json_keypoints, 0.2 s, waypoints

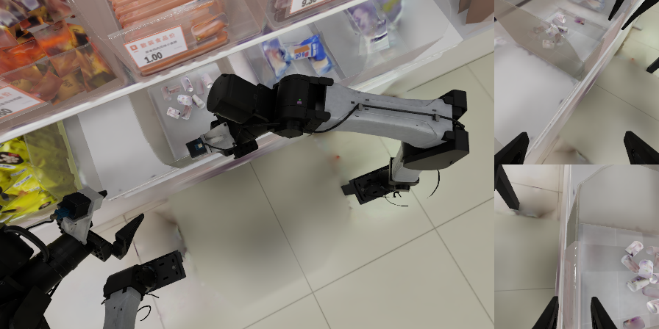R 244 60 107, 18 56 -81, 96 6 26, 32. L 175 297 135, 49 -62 -62, -78 -62 0, 94. Camera 69 53 625, 19 -7 -98, -37 -93 0
{"right": {"points": [222.0, -7.3, 204.1, 218.4, 58.4, 100.3, 268.9, 61.7, 113.9]}, "left": {"points": [116.3, 370.9, 209.2, 130.4, 261.4, 135.4, 219.6, 332.3, 135.1]}}

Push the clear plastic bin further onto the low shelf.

{"right": {"points": [190.6, -69.8, 234.4, 193.0, -6.3, 129.2, 243.2, -3.9, 145.0]}, "left": {"points": [115.3, 370.6, 210.0, 128.9, 261.1, 135.9, 218.8, 332.1, 135.9]}}
